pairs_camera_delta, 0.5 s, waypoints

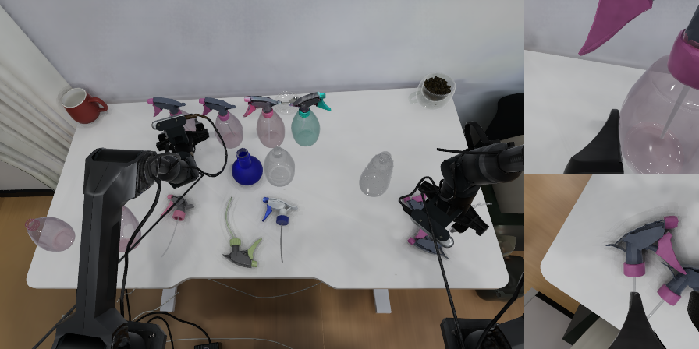R 405 102 742, 28 50 82, -57 -60 56, 41. L -231 -140 979, -17 -61 77, 96 -27 0, 75. Camera 850, -10 -46 -88

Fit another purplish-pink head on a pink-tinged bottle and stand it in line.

R: position x=+13 y=+10 z=+10 rotation rx=+0.2 ry=-0.5 rz=-2.4 grip=-1 | L: position x=+5 y=+8 z=+10 rotation rx=-0.9 ry=-0.2 rz=+1.3 grip=-40
